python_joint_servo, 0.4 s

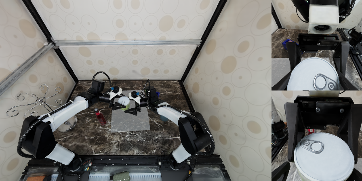R joints 24 95 57 7 -65 -28, 305 -5 213, -3 98 -20, 100 3 0, 94. L joints -25 94 71 -20 59 37, 313 12 241, 0 -94 -35, -100 -1 2, 74. Camera -58 -57 797, 64 -1 -77, -1 -100 1
right.servo_j([0.412, 1.661, 0.999, 0.127, -1.131, -0.494])
right.gripper.move(0.094)
left.servo_j([-0.434, 1.642, 1.239, -0.343, 1.025, 0.646])
left.gripper.move(0.074)

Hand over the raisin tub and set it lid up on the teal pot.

right.servo_j([0.443, 1.693, 1.003, 0.193, -1.077, -0.445])
right.gripper.move(0.095)
left.gripper.move(0.063)
